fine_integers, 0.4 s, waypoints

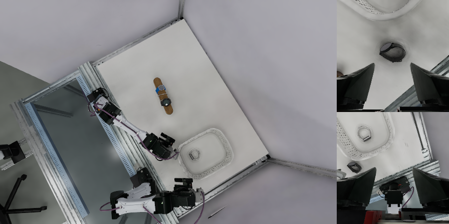R 192 -392 241, 50 -24 -83, -42 -91 0, 85. L 211 -140 79, 34 -33 -88, -82 -56 -11, 84. Camera 246 -106 1397, 7 10 -99, 86 -51 1
19236,-39175,24138,28196,-6221,8575,8487,21104,-14044,7869,25655,-14050,7144,8417

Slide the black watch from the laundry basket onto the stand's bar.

19244,-39174,24165,28185,-6218,8598,8466,21246,-14127,7540,25751,-13930,7428,8500
